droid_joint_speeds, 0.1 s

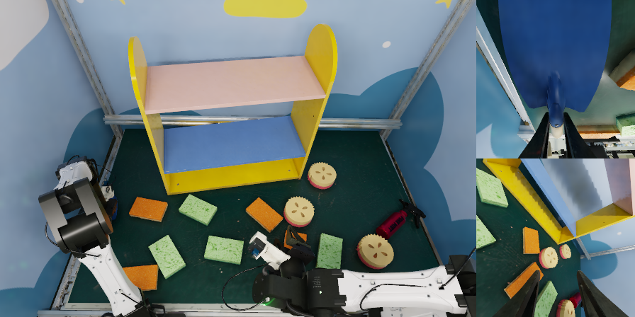R joints 85 79 51 -37 69 6, 186 -54 197, 94 5 -33, 30 -52 80, 52. L joints 30 121 88 -70 -5 25, 287 494 35, -23 -2 -97, 10 -100 0, 19. Camera -112 81 895, 62 -2 -78, 0 -100 2

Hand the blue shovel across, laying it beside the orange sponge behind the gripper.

[0.00, 0.00, 0.00, 0.00, 0.00, 0.00, 0.43, 0.00, 0.04, -0.05, 0.07, -0.03, 0.00, 1.00]
